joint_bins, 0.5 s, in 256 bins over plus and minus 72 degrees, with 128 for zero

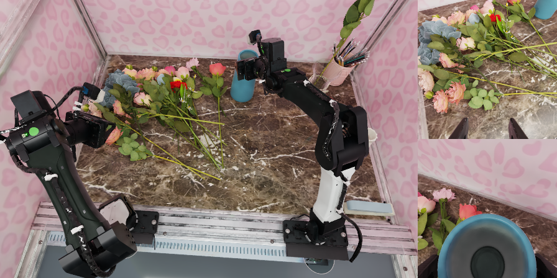R joints 23 117 95 -11 0 -1, 540 -73 194, 77 34 -54, 40 -92 0, 91. L joints 36 55 71 -78 36 47, 210 333 278, 65 -25 -72, -34 -94 1, 41. Camera -122 28 871, 46 3 -89, 6 -100 0

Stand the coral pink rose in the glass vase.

128 117 120 125 128 128 254 128 128 128 128 128 128 113
